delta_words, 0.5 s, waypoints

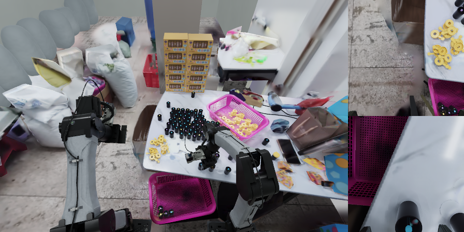R 139 776 379, -27 96 -9, -27 1 96, 62. L -246 529 379, 1 87 50, 100 0 -2, 92. Camera 846, 0 74 68, 100 0 0

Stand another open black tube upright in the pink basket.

R right 19 down 3 away 12 tipaway 0 open 1 L right 0 tipaway 0
